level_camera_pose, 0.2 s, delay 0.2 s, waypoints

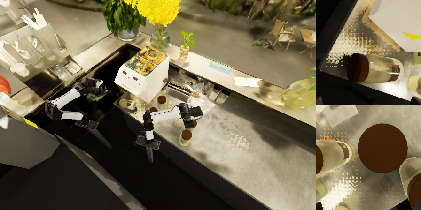R 233 971 497, 24 93 30, 22 25 -94, 95. L -469 1026 800, 60 71 36, 79 -59 -15, 93. Camera 1226, 0 84 54, 100 0 0
R558743374524593530522525406095 L383757450560571536579441485093

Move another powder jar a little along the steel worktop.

R567747374533593517565491425095 L342744454510583555599497487095
